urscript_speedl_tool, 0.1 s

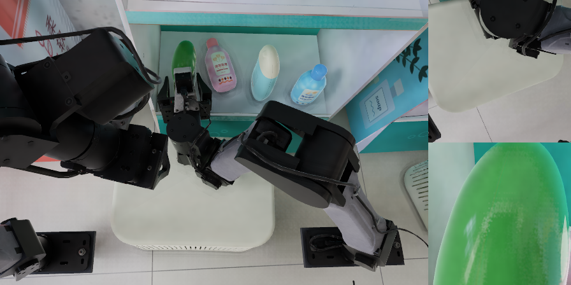R -35 642 356, -13 11 99, 99 -2 13, 66. L -82 446 113, 32 95 3, 93 -30 -23, 77. Camera 703, 5 95 31, 100 -5 0

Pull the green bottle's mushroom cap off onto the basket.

speedl(in_tool([0.010, 0.018, 0.028, -0.07, 0.00, 0.01]), a=5) # right
rq_move(72) # right
speedl(in_tool([0.000, 0.000, 0.000, 0.00, 0.00, 0.00]), a=5) # left
rq_move(44) # left
